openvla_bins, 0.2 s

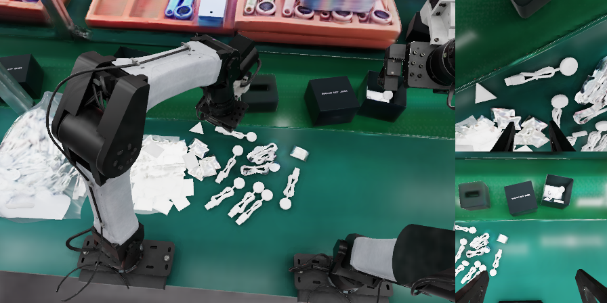R 310 -119 521, 4 1 100, 100 8 -4, 95. L -8 -64 759, 5 40 92, 86 45 -24, 38. Camera 717, 0 -48 -88

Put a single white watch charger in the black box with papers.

128 128 128 128 128 128 255 133 154 122 126 130 131 101
